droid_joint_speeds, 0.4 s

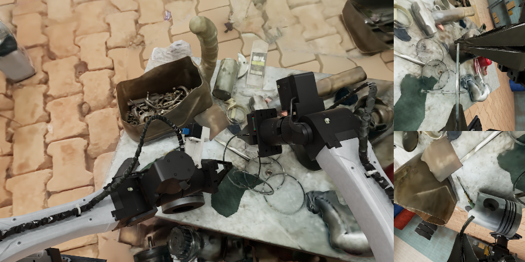R joints 20 94 87 -56 -25 95, 346 -113 213, 26 55 -80, -87 -23 -44, 3. L joints -56 90 58 8 0 -58, 268 -84 201, 50 -76 -41, -25 -58 77, 1. Camera 61 -34 776, 45 5 -89, 10 -99 0

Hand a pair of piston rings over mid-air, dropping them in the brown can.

[0.00, 0.00, -0.01, -0.01, 0.00, -0.01, 0.72, -0.01, 0.00, 0.00, 0.00, -0.01, 0.00, 1.00]
